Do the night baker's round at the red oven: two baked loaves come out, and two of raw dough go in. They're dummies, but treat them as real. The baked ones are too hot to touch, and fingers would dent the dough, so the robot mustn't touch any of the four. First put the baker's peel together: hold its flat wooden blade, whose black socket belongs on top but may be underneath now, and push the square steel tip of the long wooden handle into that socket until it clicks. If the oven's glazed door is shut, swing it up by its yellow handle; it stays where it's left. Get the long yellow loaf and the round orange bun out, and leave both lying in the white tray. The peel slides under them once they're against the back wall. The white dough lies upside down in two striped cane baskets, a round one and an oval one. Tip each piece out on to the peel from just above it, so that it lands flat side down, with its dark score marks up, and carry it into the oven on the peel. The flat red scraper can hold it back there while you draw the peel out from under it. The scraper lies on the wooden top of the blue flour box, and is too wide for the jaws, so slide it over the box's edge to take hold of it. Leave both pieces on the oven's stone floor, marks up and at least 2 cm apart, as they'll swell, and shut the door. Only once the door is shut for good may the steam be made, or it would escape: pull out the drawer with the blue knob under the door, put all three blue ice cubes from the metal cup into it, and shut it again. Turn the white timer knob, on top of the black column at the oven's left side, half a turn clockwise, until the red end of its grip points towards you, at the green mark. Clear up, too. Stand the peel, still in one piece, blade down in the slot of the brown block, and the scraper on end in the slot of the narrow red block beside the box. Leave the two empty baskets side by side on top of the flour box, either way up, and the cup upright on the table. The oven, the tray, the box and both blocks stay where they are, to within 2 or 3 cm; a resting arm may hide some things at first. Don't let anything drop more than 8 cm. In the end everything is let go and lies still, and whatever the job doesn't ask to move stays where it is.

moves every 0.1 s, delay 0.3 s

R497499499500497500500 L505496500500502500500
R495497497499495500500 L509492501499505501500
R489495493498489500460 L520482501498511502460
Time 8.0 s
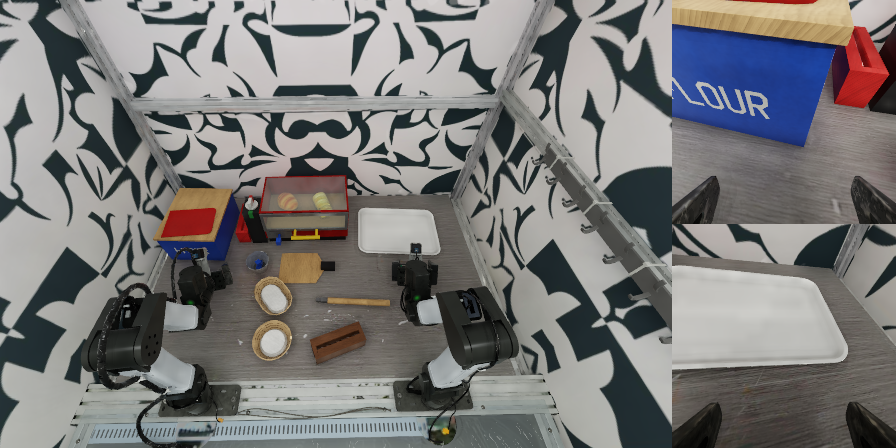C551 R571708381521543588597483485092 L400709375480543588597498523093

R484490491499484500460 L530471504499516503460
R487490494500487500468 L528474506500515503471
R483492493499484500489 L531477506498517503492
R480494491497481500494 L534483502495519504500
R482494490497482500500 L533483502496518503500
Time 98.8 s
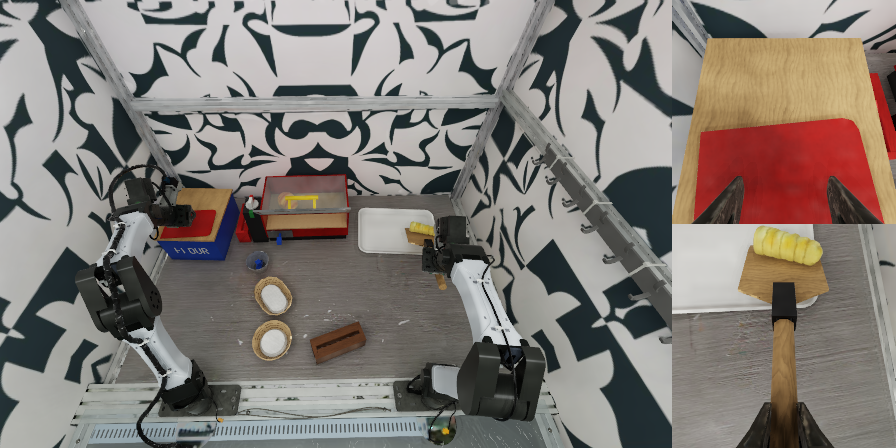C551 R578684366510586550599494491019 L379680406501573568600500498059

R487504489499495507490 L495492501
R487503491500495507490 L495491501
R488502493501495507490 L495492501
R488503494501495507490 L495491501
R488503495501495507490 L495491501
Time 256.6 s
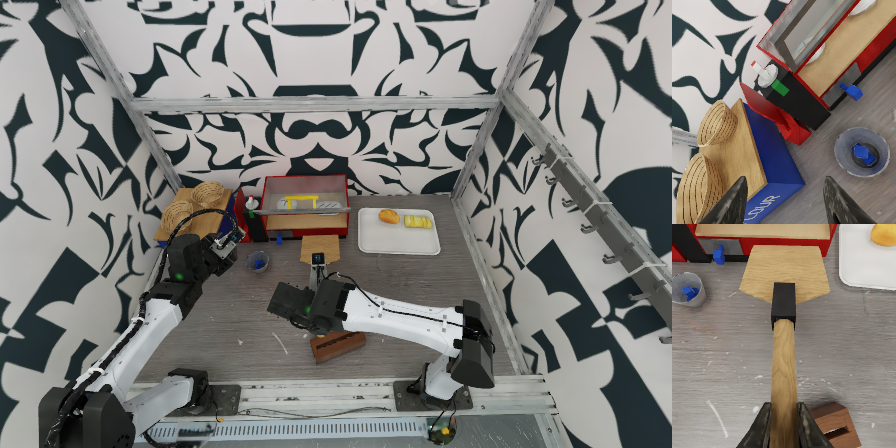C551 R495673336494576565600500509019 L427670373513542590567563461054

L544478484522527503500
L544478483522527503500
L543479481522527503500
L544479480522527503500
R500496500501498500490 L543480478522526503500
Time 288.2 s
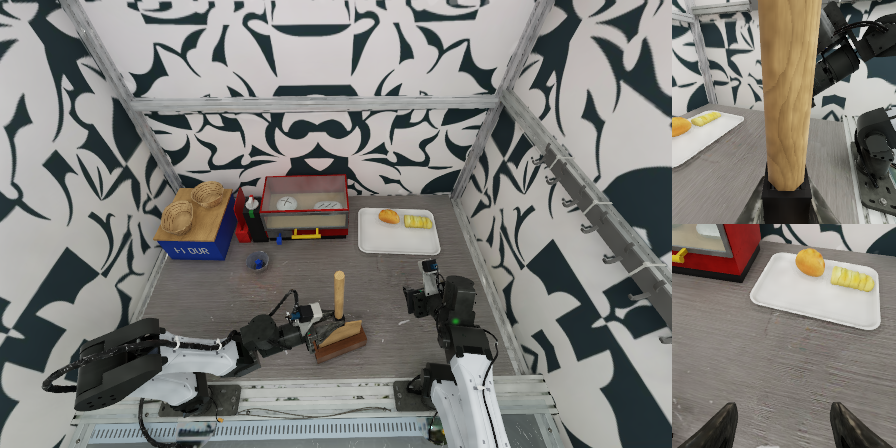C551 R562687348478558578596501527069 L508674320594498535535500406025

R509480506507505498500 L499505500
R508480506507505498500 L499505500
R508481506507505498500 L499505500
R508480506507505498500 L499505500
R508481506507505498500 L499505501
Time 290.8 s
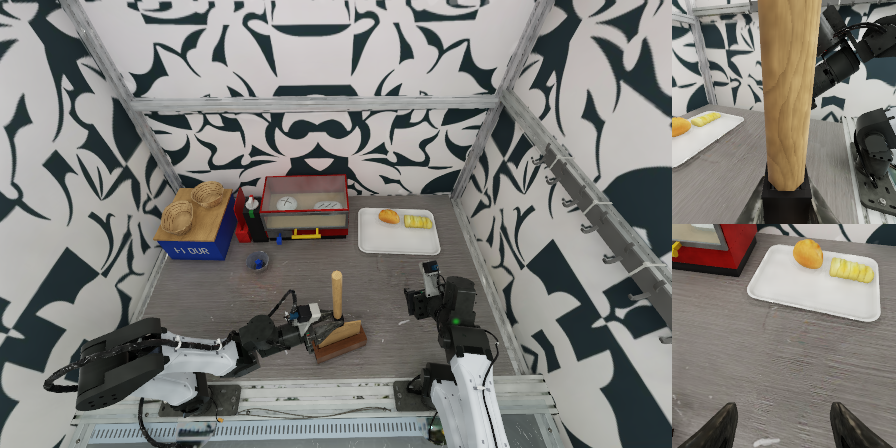C551 R562688347479560577597502525069 L508674320594497535535499406025

R508481508508504498500 L500502500
R509479509509505498500 L500502500
R510477509510505498500
R509478509509505498500 L500502500
R508479508509505498500
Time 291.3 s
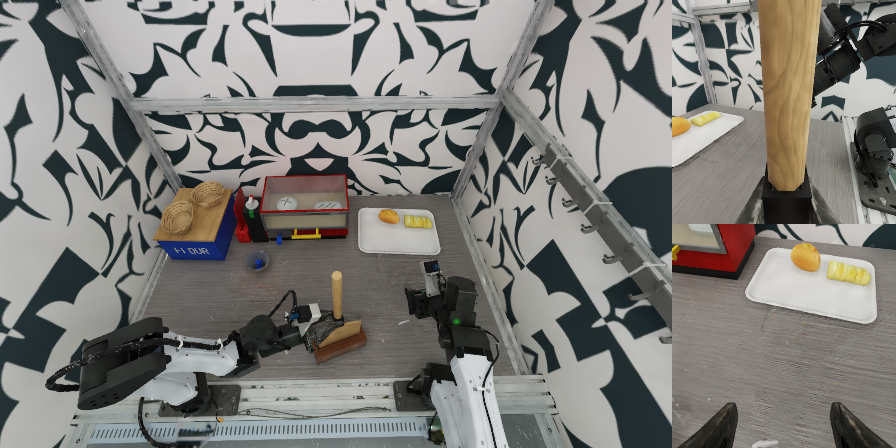C551 R563687348479559578597502524069 L508674320594497535535499406025

R507481508508504498500
R506482507507504498500
R506482507507504498500
R506483507507503498500
R506483507507503499500
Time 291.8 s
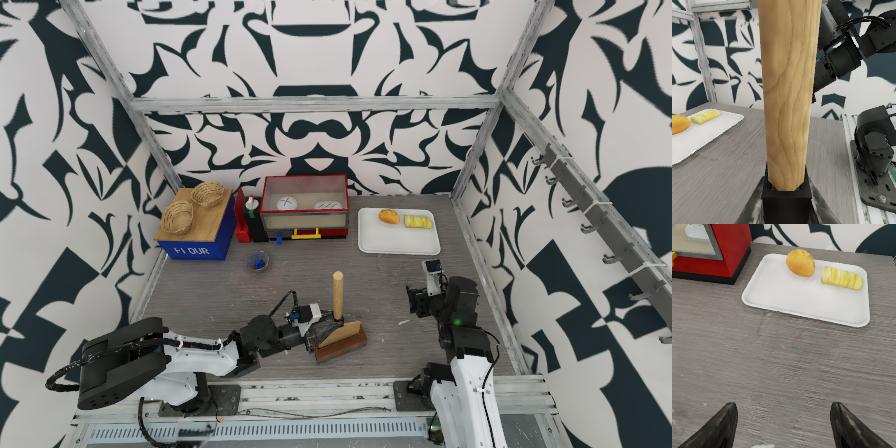C551 R564686348481558580597501523069 L508675320594498535535499406025

R506483507507503499500
R504483506507503499500 L499498500
R504483506506503499500
R504483506506503499500
R505483506506503499500
R506483506506503498500
R505483506506503498500
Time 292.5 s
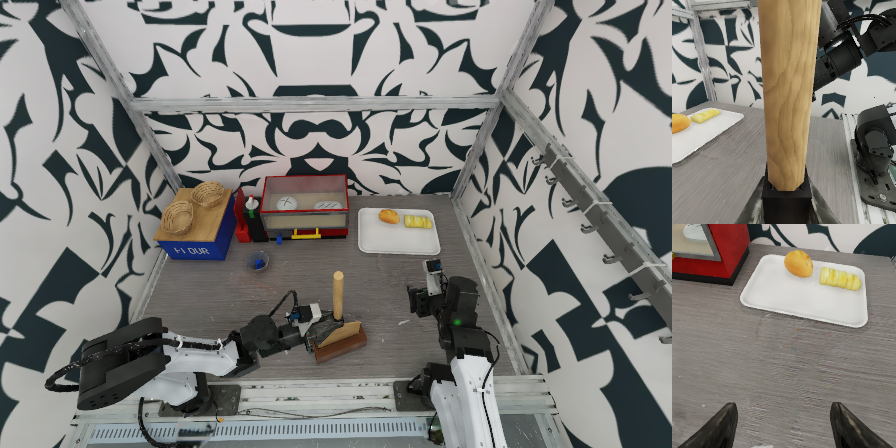C551 R564686348482557580598500522069 L508675320594498535535499406025

R505483506506503498500
R505483506506503498500
R505483506506503499500
R505483506507503499500
R505483506507503499500
R505483506506503499500 L501499500
R504483506506502499500 L500499500501500500525
R504483506506502499500 L500499500500500500525
R504483506506502499500 L494497498500500503523
R504483506506502499500 L489498496498500506500
R504483506506502499500 L479499493496500513500
R504483506506502499500 L472506490493500519500
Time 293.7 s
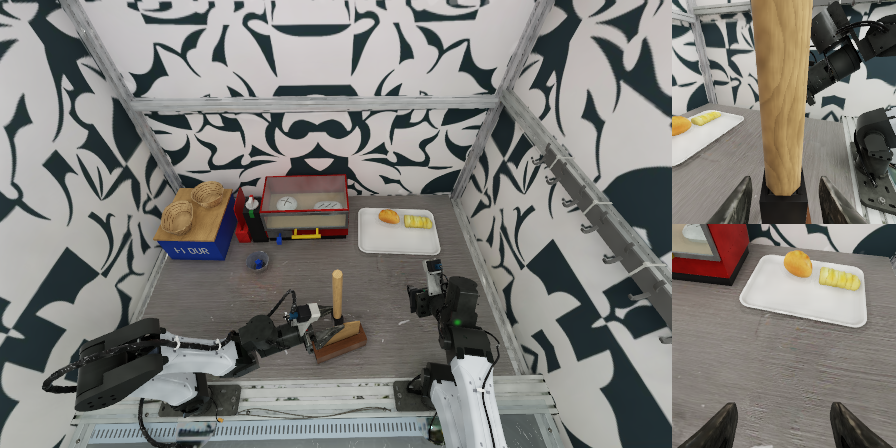C551 R565686348482557580598500522069 L507673320594497535535499406048

R504483506506502499500 L470515490491499525500
R503484506506502499500 L471522491490500529500
R503487505505502499500 L474533501489497530500
R502492503504502499500 L473541510490494530500
R502494502502502499500 L473550519490491529500
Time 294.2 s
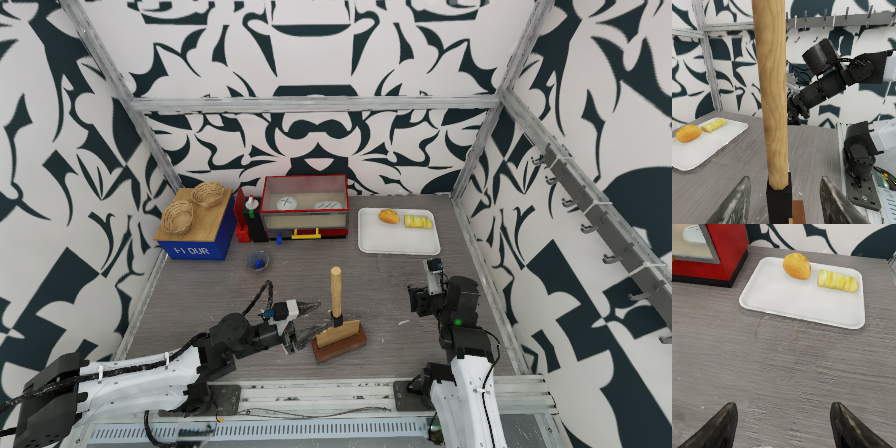C551 R565684349482556581598500521069 L497660316593498535535499406049

R502495501 L473549525492490526500
R502496501 L476541524494491521500
R502497501 L477534525495491518500
R501497501 L477529526496491516500
R501497501 L476527527497490515500
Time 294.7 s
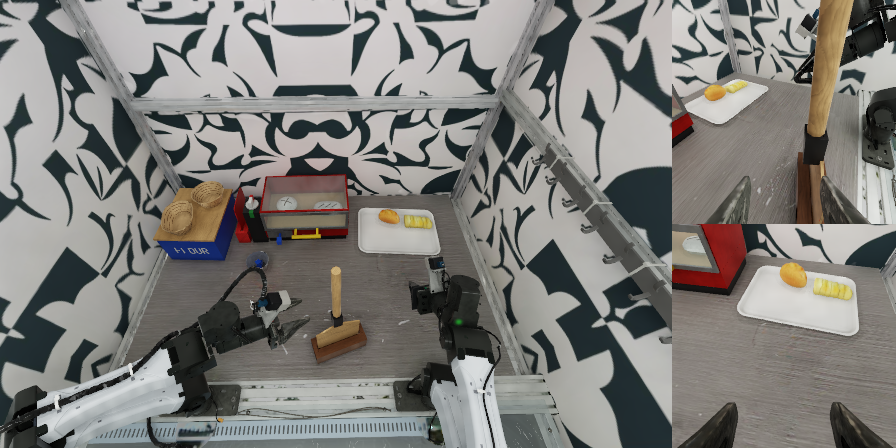C551 R565682350484554583598499520069 L485668322586523545547500412049

R501497501 L475525528498490515500
R501497501 L475525528497490515500
R501497501 L475525529497490515500
R501497501 L475524529497489515486
R501497501 L475523530497489514486
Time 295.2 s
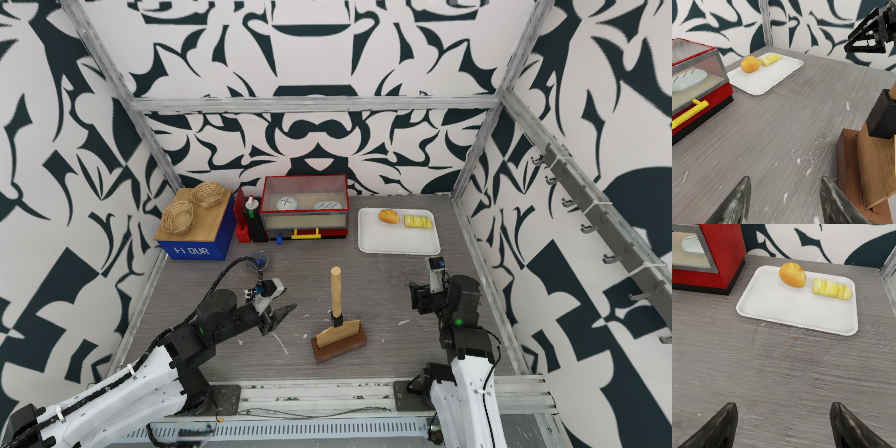C551 R566682350484554583598499520069 L474676334574534558561505421049

R501497501 L475521530497489514492
R501497501 L473521532497488514500
R500497501 L472520533498488514500
R500497501 L472519532499488514500
L472516534500487513500
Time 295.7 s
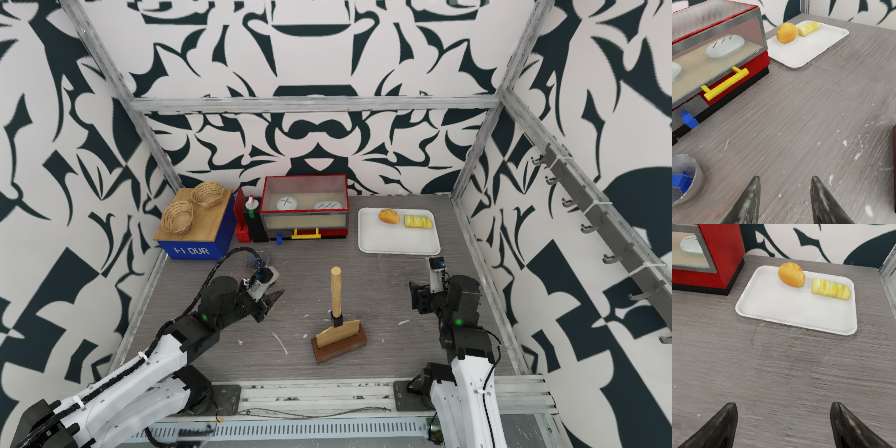C551 R566682350485554583598498519069 L464685345558547567572511431036

L472515536500487513500
L472514536500487513500
L473515537500487513500
L475515534501488512500
L479514529501490510500
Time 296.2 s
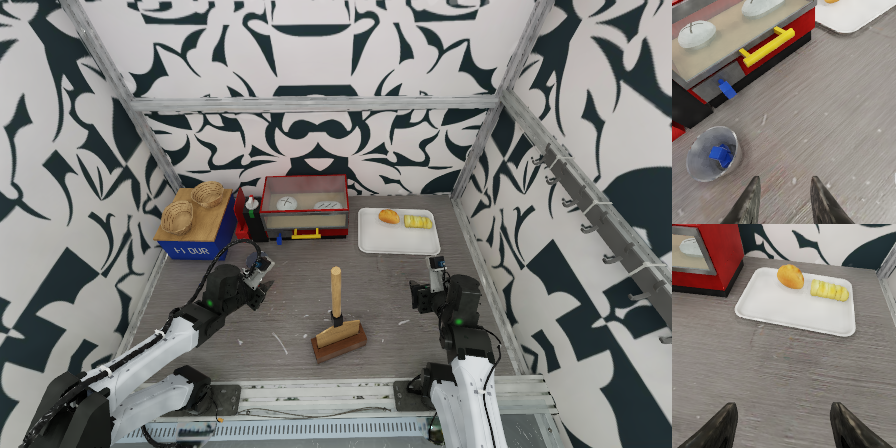C551 R566682350485554583598498519069 L453693357539556573580519443036

L484514524501492508500
L489512521501495507500
L493510518500496506500
L496510516500497505500
L498510513500498504500
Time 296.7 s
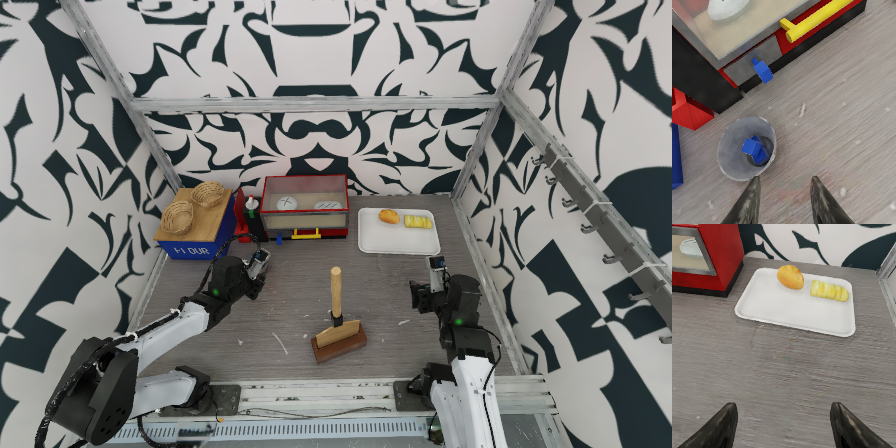C551 R566682350485553583598498519069 L445699367523560577584526453036

L498511511500499503500
L498511509499499503500
L498511508499499503500
L498513507498499504500
L498514507498499504500
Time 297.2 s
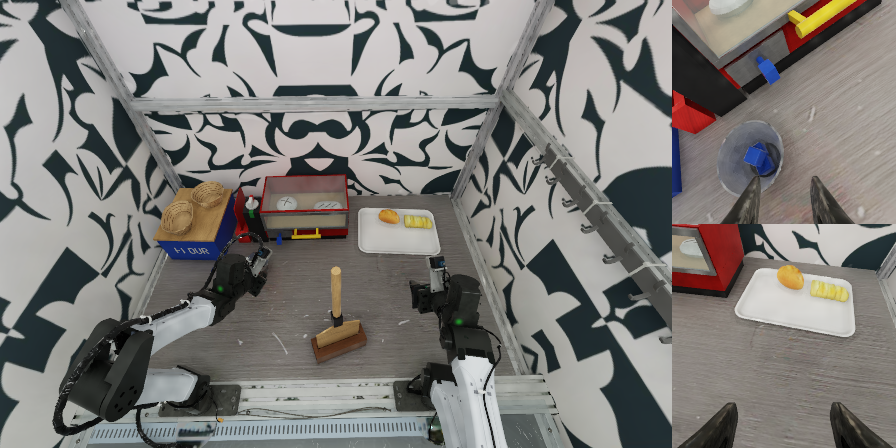C551 R566682350485553583598498519069 L444702371521559578585528455036

L498513505498499504500
L498510505498499504500
L497508503498499504500
L497509502498499504500
L497509502497499504500
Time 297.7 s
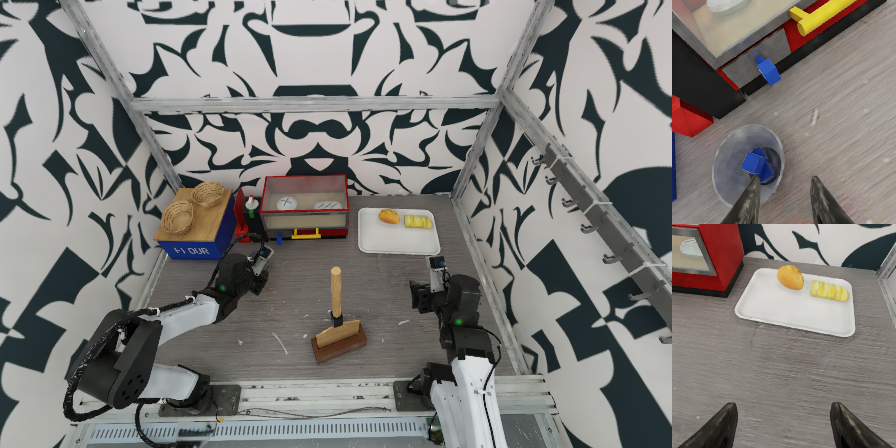C551 R566681350485553583598498519069 L445704373521559578585529456036

L497510502497499504500
L497511501497499504500
L497510501497499504500
L497510501497499504500
L497511500496499504500
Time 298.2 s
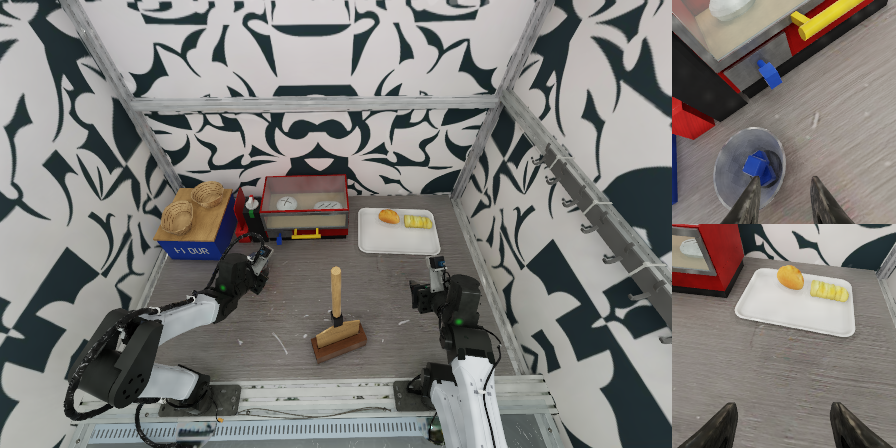C551 R566681350485553583598498519069 L445704373521558579585529456036

L497511500496499504500
L497511500496499504500
L497511500496499504500
L497511500496499504500
L498509500497500503500
L498506500498500502500
L499503499
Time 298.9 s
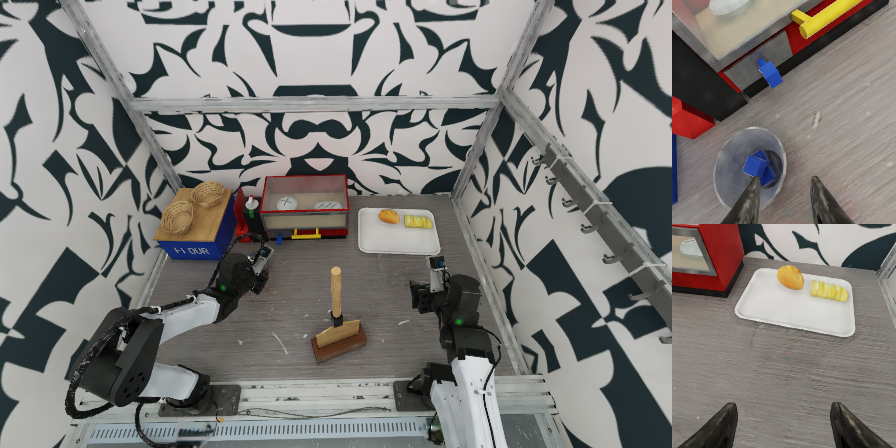C551 R566681350485553583598498519069 L445705373521558579585529456036

L499502499
L499502499
L499502499
L499502499
L499502499
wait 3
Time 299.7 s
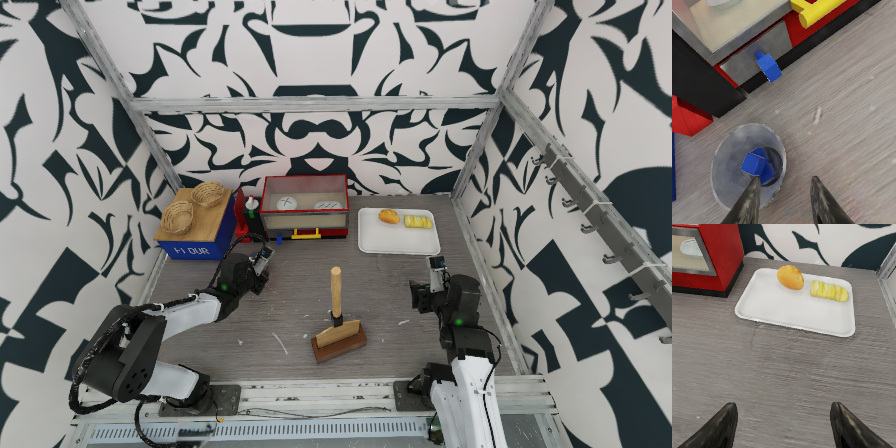C551 R566681350485553583598498519069 L444706373520560578584530456036

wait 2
L500502503
L501503505
L502506509
L503506511
L503504513
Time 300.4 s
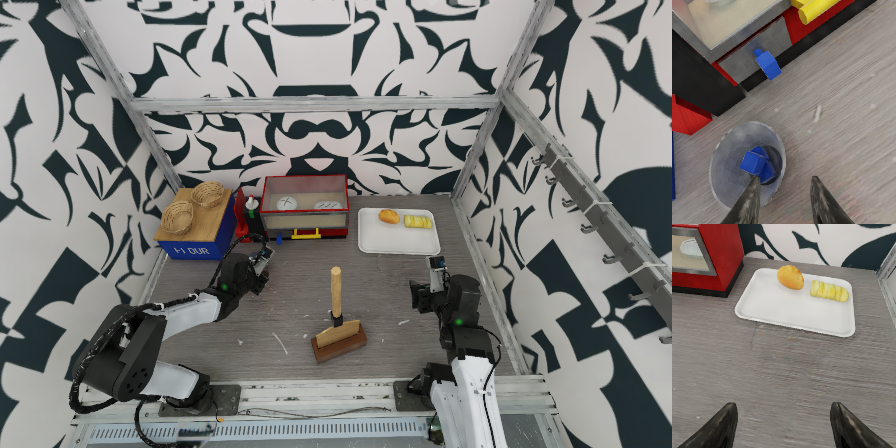C551 R566681350485553583598498519069 L444707373519561577584530455036

L503501512
L504499512503500499500
L504498512503500499500
L504499511503500499500
L503499509503500499500
